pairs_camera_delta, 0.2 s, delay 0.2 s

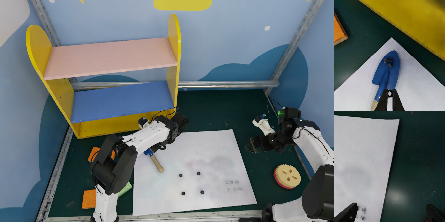R 394 155 863, -27 39 88, 94 -10 33, 92. L -74 140 906, -43 24 87, 66 -57 48, 7. Camera 875, 2 -64 -77

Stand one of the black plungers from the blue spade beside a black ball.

R: position x=+0 y=+0 z=+0 rotation rx=+0.0 ry=-0.1 rz=+0.0 grip=+1 | L: position x=+54 y=+52 z=-34 rotation rx=-24.4 ry=+19.4 rz=-11.5 grip=-3
